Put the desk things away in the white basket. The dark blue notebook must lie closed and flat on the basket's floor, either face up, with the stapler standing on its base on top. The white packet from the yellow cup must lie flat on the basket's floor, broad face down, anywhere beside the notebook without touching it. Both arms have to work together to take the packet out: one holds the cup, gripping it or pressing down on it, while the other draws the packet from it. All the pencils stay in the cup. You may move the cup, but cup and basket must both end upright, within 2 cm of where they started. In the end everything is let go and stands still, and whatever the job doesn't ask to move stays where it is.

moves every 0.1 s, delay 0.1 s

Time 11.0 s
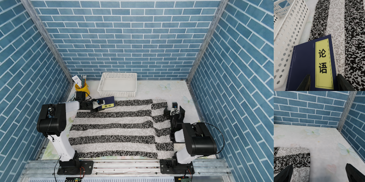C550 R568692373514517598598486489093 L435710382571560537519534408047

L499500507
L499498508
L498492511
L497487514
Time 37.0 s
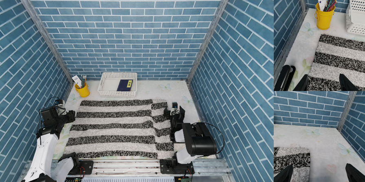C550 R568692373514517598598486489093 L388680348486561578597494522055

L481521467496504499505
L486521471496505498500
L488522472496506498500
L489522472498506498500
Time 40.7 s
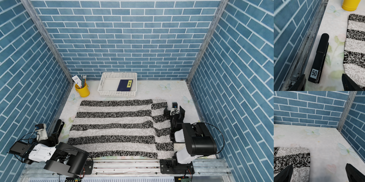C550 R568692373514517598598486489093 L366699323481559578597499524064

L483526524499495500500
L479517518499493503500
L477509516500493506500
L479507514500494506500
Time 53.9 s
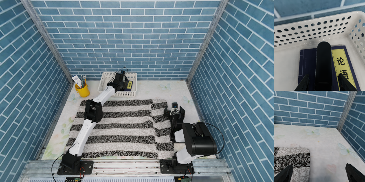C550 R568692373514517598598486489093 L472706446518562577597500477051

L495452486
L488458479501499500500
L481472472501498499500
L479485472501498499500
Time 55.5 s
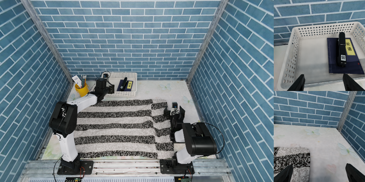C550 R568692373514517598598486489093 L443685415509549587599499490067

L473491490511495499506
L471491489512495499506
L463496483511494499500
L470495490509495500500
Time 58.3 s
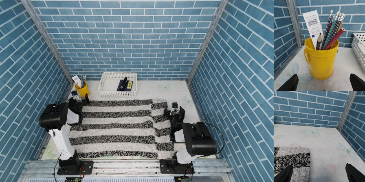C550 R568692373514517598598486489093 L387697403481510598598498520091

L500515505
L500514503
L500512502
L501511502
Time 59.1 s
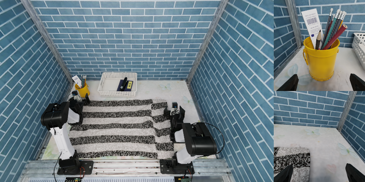C550 R568692373514517598598486489093 L387700404481510598598499519091

L500505501
hold
hold
hold
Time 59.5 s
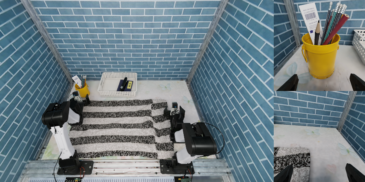C550 R568692373514517598598486489093 L387701405482510598598500518091

hold
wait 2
L498506508
L495511516
L493515522
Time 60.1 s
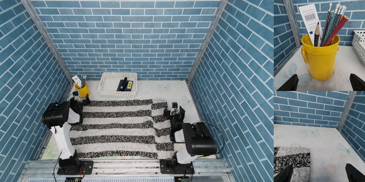C550 R568692373514517598598486489093 L387702407482509598598500518091

L493517522
L494514521
L495512521
L496511519
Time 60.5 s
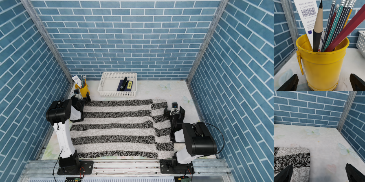C550 R568692373514517598598486489093 L385704415482507598598500518091

L496512518497500499500
L498513511496500499500
L498513509496500499500
L498513508495500499500
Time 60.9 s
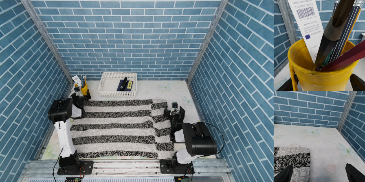C550 R568692373514517598598486489093 L384704420482506598598500518091

L498511509496500499500
L499511506496500499500
L500511505495500499500
L500512506495500499500
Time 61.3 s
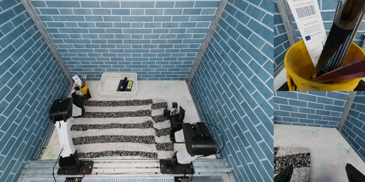C550 R568692373514517598598486489093 L383704423482506598598500518091

L499512508495500499500
L499513508496500499500
L499513505496500499500
L500513502495500499500
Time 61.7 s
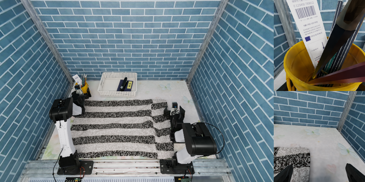C550 R568692373514517598598486489093 L382704426482506598598500518091

L501513500495500499500
L501513500495500499500
L501513499495500499500
L501513499495500499500
L501513499495500499500
L500512499495500499500
L500512499496500499500
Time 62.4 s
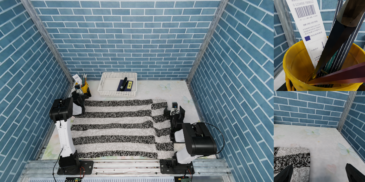C550 R568692373514517598598486489093 L382706426482509598598500518091

L500506499
L500497500
L500491501503500500500
L500490501503499501500
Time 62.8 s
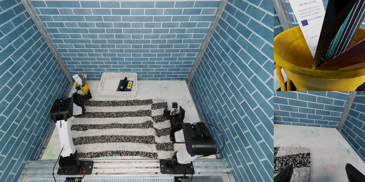C550 R568692373514517598598486489093 L382710425482513598598500518091

L500490501503499501500
L500491501503500501500
L499491500503500500500
L499492500
L500493500
L500494500
L500496500
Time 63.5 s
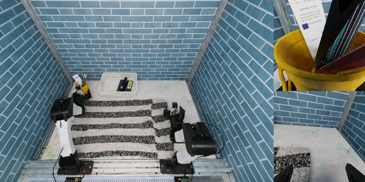C550 R568692373514517598598486489093 L382709425482511598598500518091

L500496500
L500497500
L500497500
L500497500
L500497500
L500497502
L499497505
L499497507
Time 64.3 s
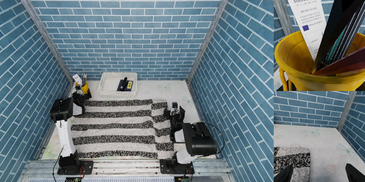C550 R568692373514517598598486489093 L382708426482511598598500518091

L498497509
L499499508
L499500506
L499500504
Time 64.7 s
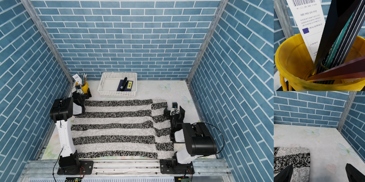C550 R568692373514517598598486489093 L382707427482511598598500518091

L499500504
L499500504
L500500503
L500500502
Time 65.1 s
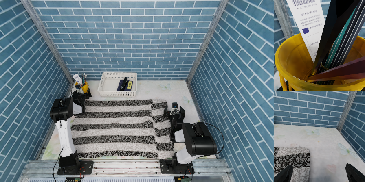C550 R568692373514517598598486489093 L382707427482511598598500518091

hold
hold
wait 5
L500500502502500501500
L499499503504500501500
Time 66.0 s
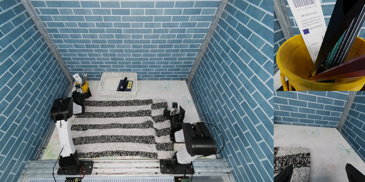C550 R568692373514517598598486489093 L382707428482510598598500518091

L499497505506500502500
L499496504507499502500
L500496503505500501500
L499496501503499501500
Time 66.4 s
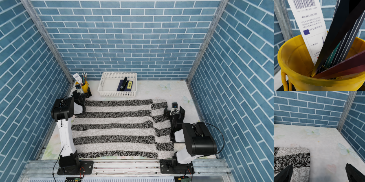C550 R568692373514517598598486489093 L382707430482505598598500518092

L499497500
L499497500
L499497500
L499497500
L499497500
L499497500
hold
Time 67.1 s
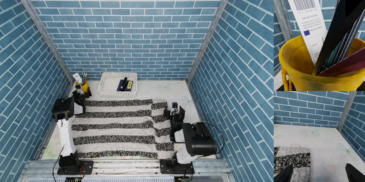C550 R568692373514517598598486489093 L382707430482504598598500518092

hold
hold
hold
hold
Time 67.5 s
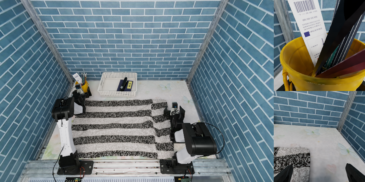C550 R568692373514517598598486489093 L381706430482504598598500518092

L500502501499501500500
L500504503498501500500
L500506505497501500500
L500510506495500499500
L500514503495500499500
L501515501494500499500
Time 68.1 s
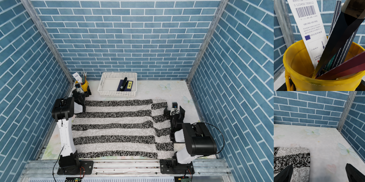C550 R568692373514517598598486489093 L381704432481502598598500519092

L501516499494501499500
L501516499494501499500
L501516499494501499500
L502516499494501499500
L501516499494500499500
L501515499494500499500
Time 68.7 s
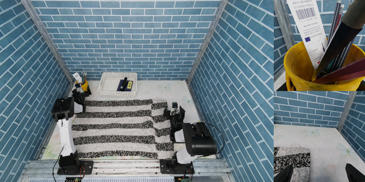C550 R568692373514517598598486489093 L381704432481502598598500519092

L501515498495500499500
L500515498495500499500
L500514498495500499500
L501514498495500499500
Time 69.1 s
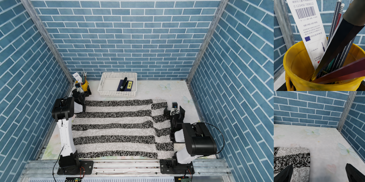C550 R568692373514517598598486489093 L381708432481507598598500519092

L501506498
L500496499
L500492499503500501500
L500492499503500501500
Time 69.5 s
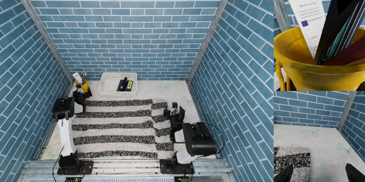C550 R568692373514517598598486489093 L381710431481510598598500519092

L500492499503500501500
L500492500503500501500
L500492500503500501500
L500493501
L500495500
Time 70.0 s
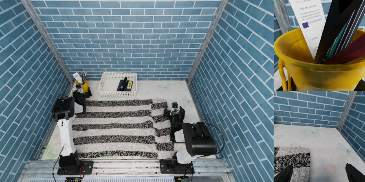C550 R568692373514517598598486489093 L381709431481507598598500519092

L500497500
L500498500
hold
hold
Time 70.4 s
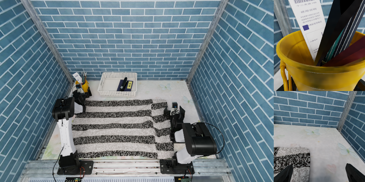C550 R568692373514517598598486489093 L381709431481507598598500519092

L501497493499501500500
L502496487498501499500
L503492481498504499500
L503481481500507500500
L501478488502506500500
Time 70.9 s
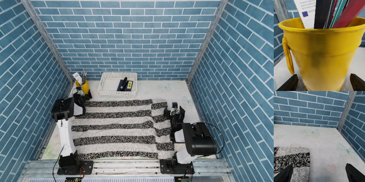C550 R568692373514517598598486489093 L383712425484513598599500516092

L498478489503508500500
L497487488501508500500
L498491486500509500500
L500486490502509500500
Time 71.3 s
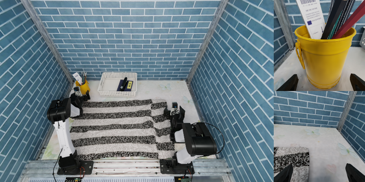C550 R568692373514517598598486489093 L381709420490513599600499510092

L503483494503508501500
L503482496504508501500
L503483495503508501500
L501484493503508500500
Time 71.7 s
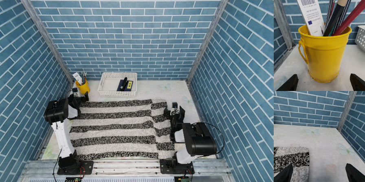C550 R568692373514517598598486489093 L381708418496513599600499504092

L500484493503507500500
L501485495503506500500
L502486498502504501500
L502487500502503501500
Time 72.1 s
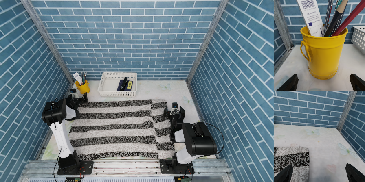C550 R568692373514517598598486489093 L381707416501512599600499500092

L501488501502502501500
L501490500
L500491500
L500491500
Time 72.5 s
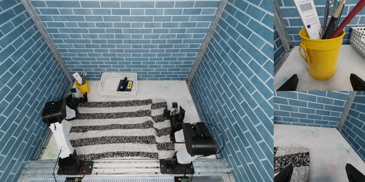C550 R568692373514517598598486489093 L381705416502511599600499498092

L500495500
L499499500
L500502500
L500503500
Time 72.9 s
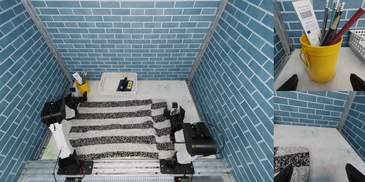C550 R568692373514517598598486489093 L381703416502510600600500498092

L500503500
L500503500
L500503500
L500502500
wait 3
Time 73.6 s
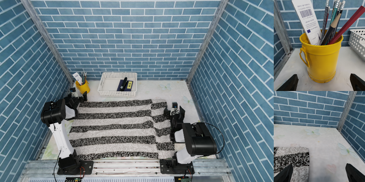C550 R568692373514517598598486489093 L381703416503510599600499498092

hold
L499505507
L499509515
L499510522
L499515524
L500520522
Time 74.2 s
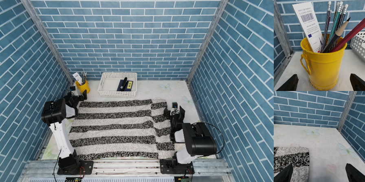C550 R568692373514517598598486489093 L380702421502508600600500497092

L503519521497500499500
L504516520
L503515519
L502514513
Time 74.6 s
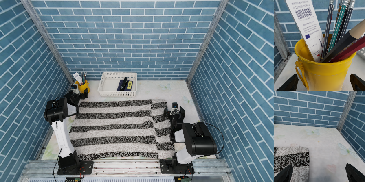C550 R568692373514517598598486489093 L380703427503508600600500497092

L501515512
L502516511497499499500
L502514513
L502515513
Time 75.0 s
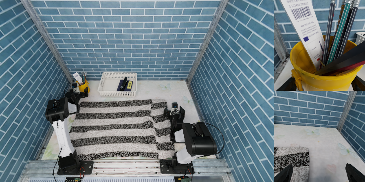C550 R568692373514517598598486489093 L380704430503508600600500497092

L502514512
L501515512
L501515510
L501515508
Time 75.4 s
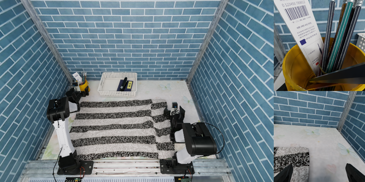C550 R568692373514517598598486489093 L380704433503508600600500497092

L502515505
L502515504
L502515504
L502515504
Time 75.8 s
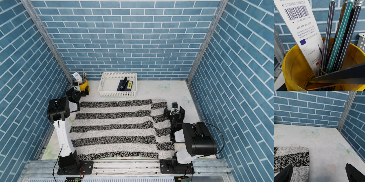C550 R568692373514517598598486489093 L380704434503508600600500497092

L502515502
L502514500497500499500
L502512499497500499500
L501508499
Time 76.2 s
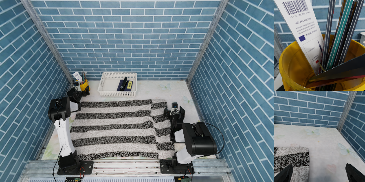C550 R568692373514517598598486489093 L380707434502510599600500498092

hold
L500494500
L500492500
L500492500
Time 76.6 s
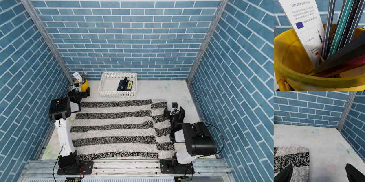C550 R568692373514517598598486489093 L380710434502512599600499498092

L500492500
L500492500
L500492500
L500492500
L500493500
L500494500
L500495500
L500496500
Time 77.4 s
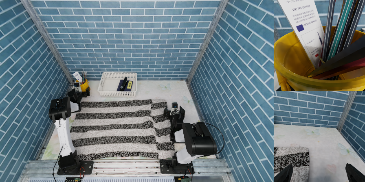C550 R568692373514517598598486489093 L380709434502511599600500498092

L500497500
L500497500
L500497500
L500497500
L500497500501500500478
L500497500501500500478
L500498500500500500480
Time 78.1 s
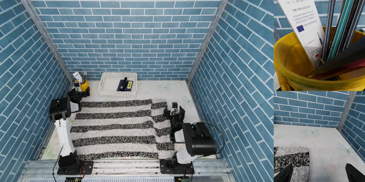C550 R568692373514517598598486489093 L380709434502511599600500498091

L500497500500500500480
L500497500501500500480
L500490501
L500482501
L500482501
L499483502
L499487502
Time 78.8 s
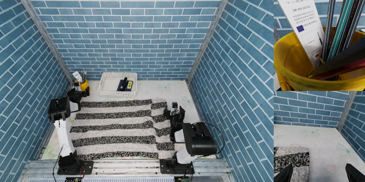C550 R568692373514517598598486489093 L381706434502512599600499498091

L499492502
L499494502
L499493502
L499492502
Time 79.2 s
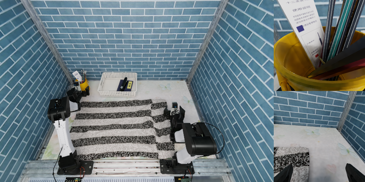C550 R568692373514517598598486489093 L381706434502512599600499498091

L500492502
L500493502
L499493502
L499493501
L499494501
L499494501
L500496501
L500497501
L500497501
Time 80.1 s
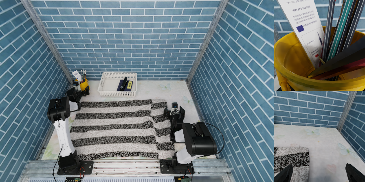C550 R568692373514517598598486489093 L381705434502511599600499498091

L499497501
L499497501
L499498501
hold
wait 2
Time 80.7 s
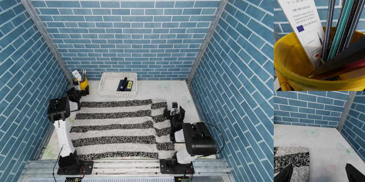C550 R568692373514517598598486489093 L381704434502510599600500498091

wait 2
L500490500
L500478500
L501464499
L502457498
L510466487497500499490
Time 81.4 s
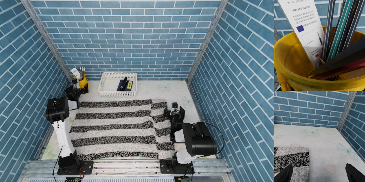C550 R568692373514517598598486489093 L381689434502505600600501498091

L517482476495500498490
L518504475492500498490
L522518472491500497490
L524522469491499498490
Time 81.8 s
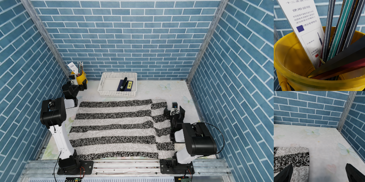C550 R568692373514517598598486489093 L386680429504503600600501496091

L523521467492498498490
L524512467495498499490
L523505466
L522505465
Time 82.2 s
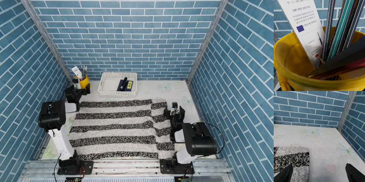C550 R568692373514517598598486489093 L394683418504510599600500496091

L523506465
L524507465
L523509465498497500490
L524509465498497500490
